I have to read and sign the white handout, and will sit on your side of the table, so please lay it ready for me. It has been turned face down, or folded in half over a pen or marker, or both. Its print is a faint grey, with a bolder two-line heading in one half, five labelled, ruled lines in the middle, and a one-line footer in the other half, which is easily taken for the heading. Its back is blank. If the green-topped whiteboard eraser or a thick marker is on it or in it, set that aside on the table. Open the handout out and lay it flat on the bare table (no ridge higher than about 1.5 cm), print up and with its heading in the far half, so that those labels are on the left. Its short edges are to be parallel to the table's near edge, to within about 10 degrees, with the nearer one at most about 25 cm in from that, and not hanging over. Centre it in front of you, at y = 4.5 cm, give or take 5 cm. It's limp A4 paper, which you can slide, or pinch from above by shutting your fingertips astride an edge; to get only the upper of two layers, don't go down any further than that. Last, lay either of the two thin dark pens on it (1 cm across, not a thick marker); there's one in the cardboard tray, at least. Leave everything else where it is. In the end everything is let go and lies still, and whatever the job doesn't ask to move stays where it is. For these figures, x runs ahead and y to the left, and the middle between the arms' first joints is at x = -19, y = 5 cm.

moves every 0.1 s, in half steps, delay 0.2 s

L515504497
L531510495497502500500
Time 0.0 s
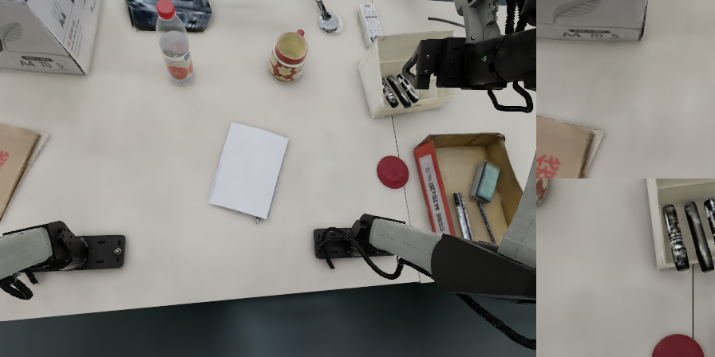C574 R585602326496588547600501507094 L408599319498590543600500504094

L571522487497506500487
L601528481497506500487
L634534473497506500480
L645534472500502500486
L648540474498498499479
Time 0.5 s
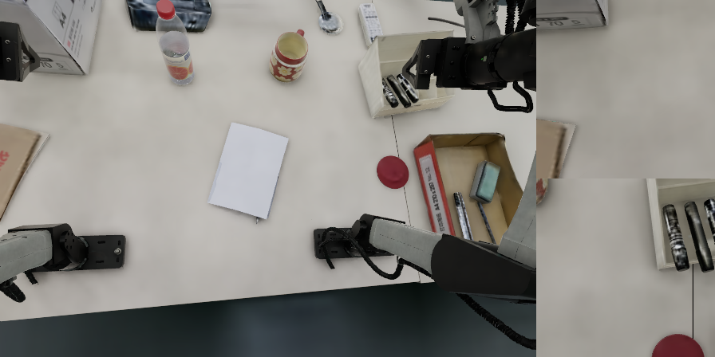C574 R585602326496588547600501507094 L422604317502592538600500494079

L646544477498492499486
L646544483497490500479
L651552487496490502486
L651558490497488500483
L653556491501490498490
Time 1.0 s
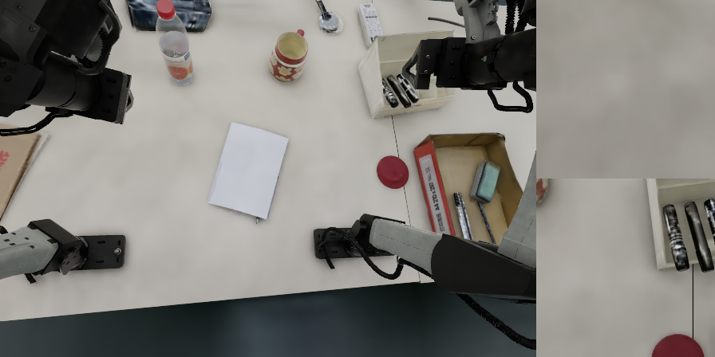C574 R585602326496588547600501507094 L458614309506594532598500480046

L654554495505490497494
L660552498508492494500
L665550502509492492500
L666552500511494491500
L652548501509496492500
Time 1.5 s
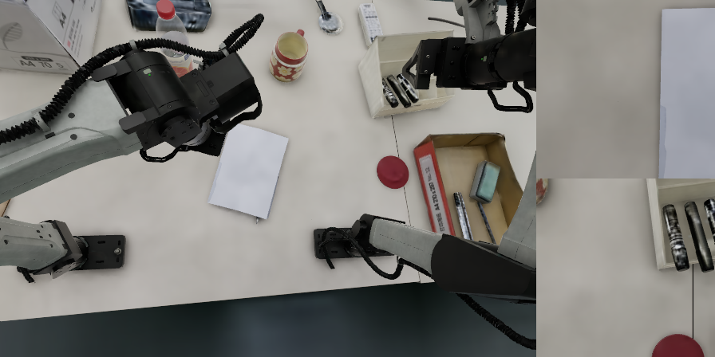C574 R585602326496588547600501507094 L490630304503596527597503476033

L636546501508496494500
L600528504508496494500
L571516506508496497500
L534502506507494498500
L516494509507494498500
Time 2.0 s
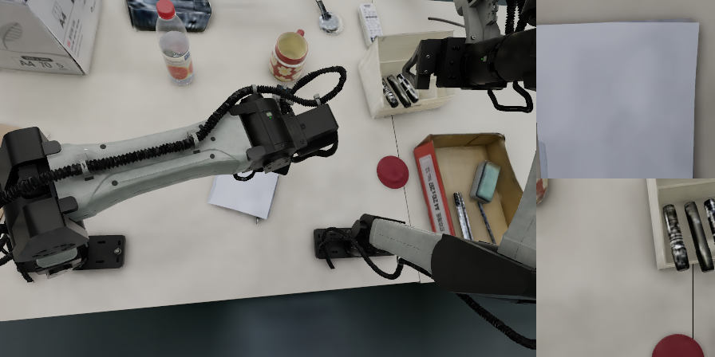C574 R585602326496588547600501507094 L518642302507596528596501474033

L503494505506496502500
L502494507506496502500
L502494507506498502500
L502494504
hold
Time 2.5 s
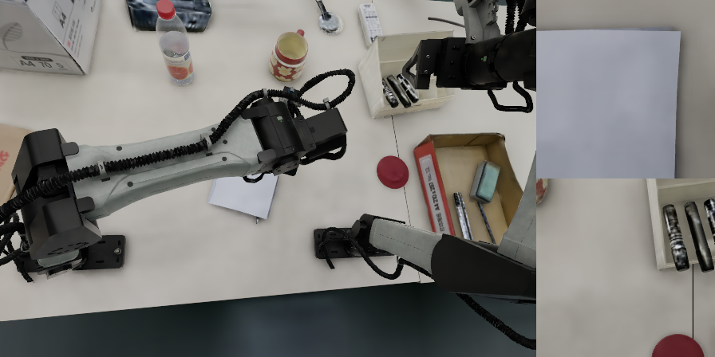C574 R585602326496588547600501507094 L521643302508595530597500475033

hold
L497502500
L496502499
L496502499
L496502499
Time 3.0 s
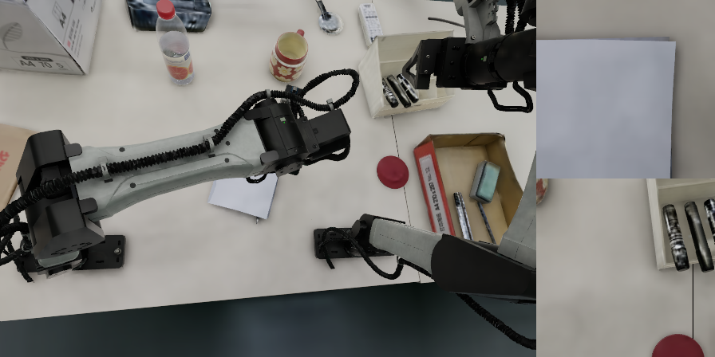C574 R585602326496588547600501507094 L522642303508594532597500476033

L494502498
L494502498
L496502499
L496502499
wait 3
L503514490
L509526484
L516552469
L524574457497502500500
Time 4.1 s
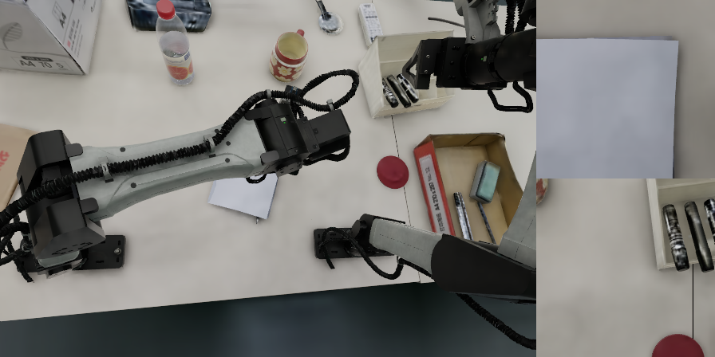C574 R585602326496588547600501507094 L522642303507594532597501476033

L531582458
L533580468501502496500
L532570478502500491500
L527558487503498490500
L526548491503498490500
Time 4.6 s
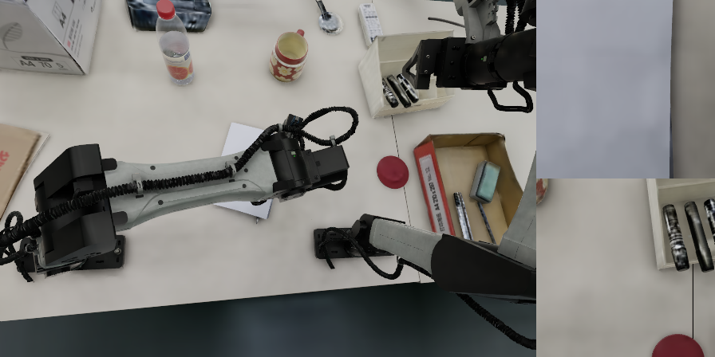C574 R585602326496588547600501507094 L524654294503595530596505473033

L522538495504498493500
L520534498504498493500
L513534500502498494500
L509532502
L507532501
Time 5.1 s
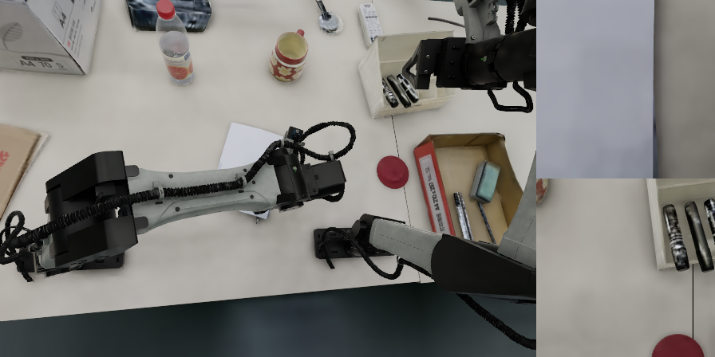C574 R585602326496588547600501507094 L526661292506595530596503473033

L509532502
L507530501
L507528501
L506526500
L506520500
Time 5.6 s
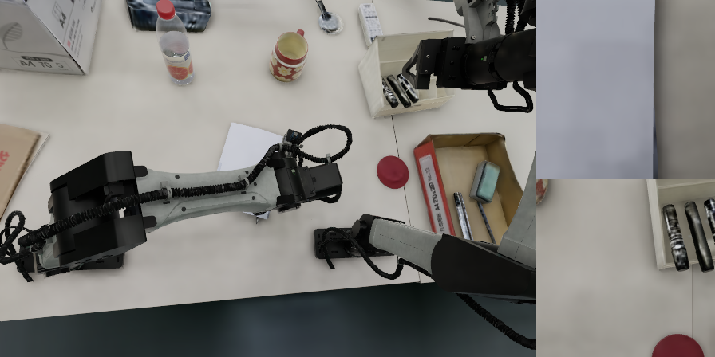C574 R585602326496588547600501507094 L526665292506595530596503473033

L506518500
L506516500
L506516500
L504516498
L506516500
L503512500
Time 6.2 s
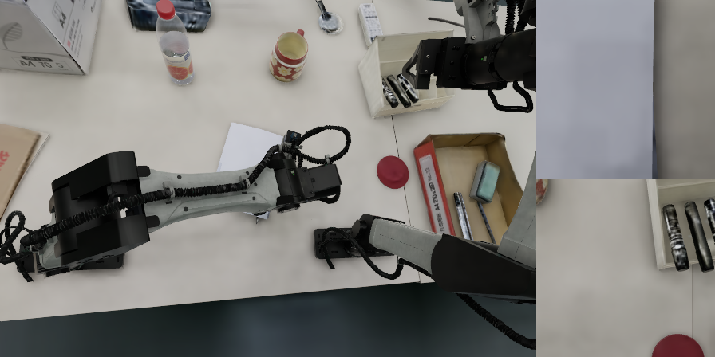C574 R585602326496588547600501507094 L527666292506595530596502473033

L503508500
hold
hold
hold
hold
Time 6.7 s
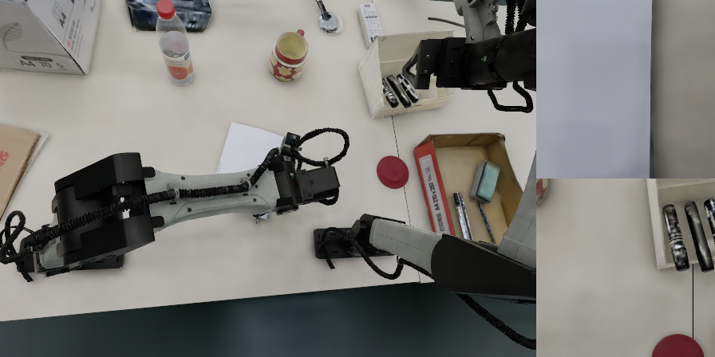C574 R585602326496588547600501507094 L527668292507595531596501474033

hold
hold
L499498502500500500468
L499498502500500500468
L499498502500500500488
L499498502500500500493
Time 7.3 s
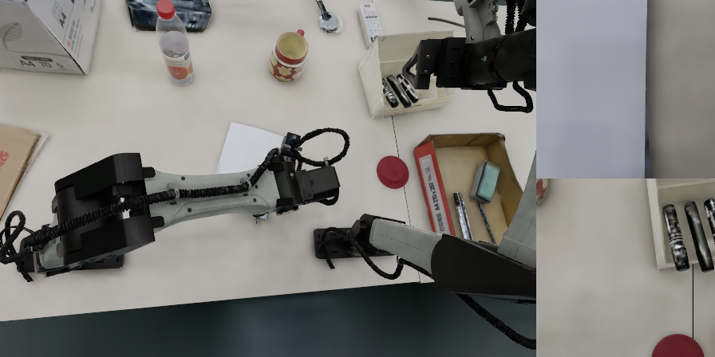C574 R585602326496588547600501507094 L527668292507595531596501474011

L500498500500500500493
L500498500500500500493
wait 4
L494486500
L490476502500500497493
L479444506498502493493
L467414511498502490493
L450378515497502482493
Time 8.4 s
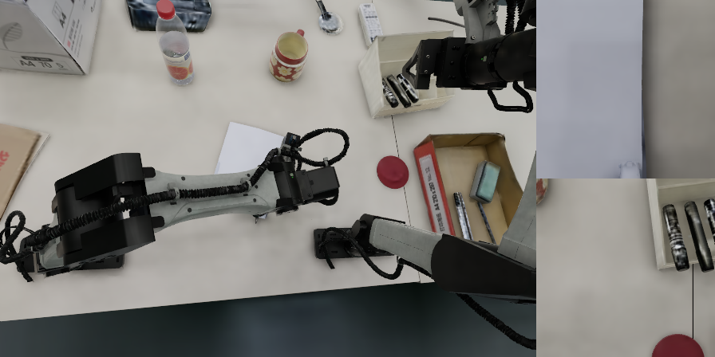C574 R585602326496588547600501507094 L527668292507595531596502474009

L434360522494502479493
R490510494498502499500 L408374527493502481493
R479518487497504500500 L396394526490504484493
R457538471494508500487 L381424522489508485493
R437546459496512499487 L377442521487510484493
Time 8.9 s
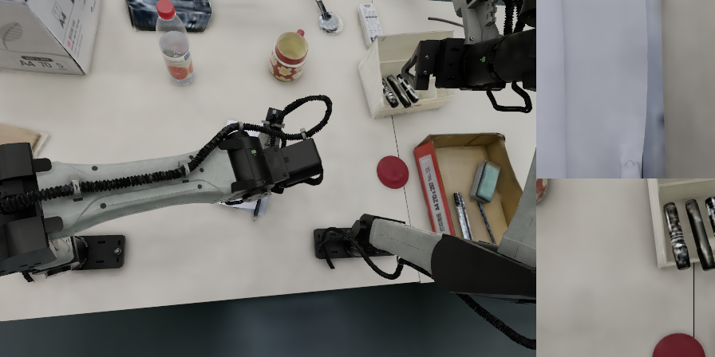C574 R585604325496589546600501507094 L516648297517593532597490476009

R415562443496520499480 L375460519489512482493
R405572439494528498486 L381470519491514479493
R398580441493534499480 L387492519491514477493
R398582447494540500487 L397506522494516474493
R402582448494546500481 L418516522496518470493
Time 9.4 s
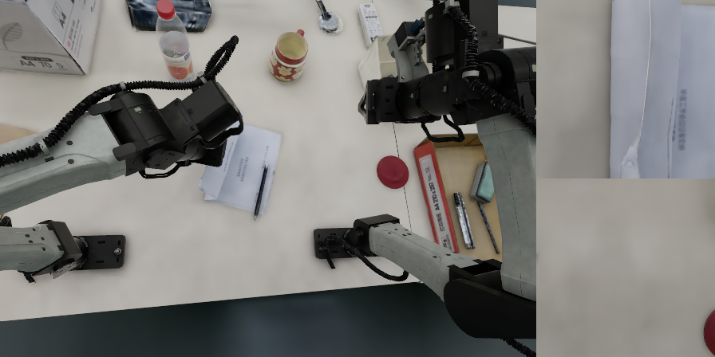C574 R566619313496593535600501509065 L487641303522594527597483481009

R401582447496548502487 L438518520499522470493
R403590444496550502482 L469506515503522471493
R405598439493548502488 L490496512507522474493
R410606439495548503491 L513482509510522477493
R410610442495546506500 L520476507511518481493
